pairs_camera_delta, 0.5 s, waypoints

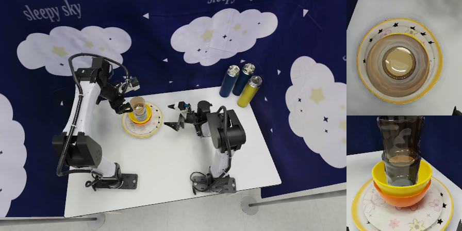R -24 -2 934, -97 -14 19, 21 -85 48, 92. L -209 -60 834, 37 27 89, 46 77 -43, 92. Camera 937, 0 -47 -88

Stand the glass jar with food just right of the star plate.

R: position x=-18 y=-6 z=-4 rotation rx=+1.2 ry=-1.9 rz=-1.4 | L: position x=+22 y=-6 z=+20 rotation rx=+0.2 ry=+0.0 rz=+0.0
